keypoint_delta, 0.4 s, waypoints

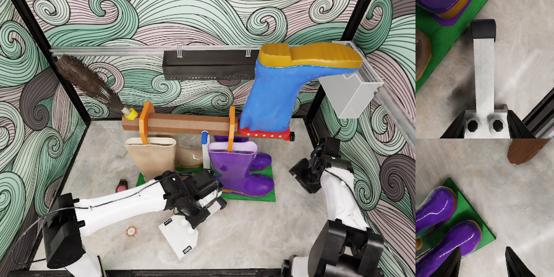R 313 747 437, -9 90 43, 65 38 -66, 53. L -42 764 315, 20 97 16, 61 1 -80, 48. Camera 888, -1 77 64, 100 1 0

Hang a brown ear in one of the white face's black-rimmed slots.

R529532571604524481553495431 L500500500503500497497500504
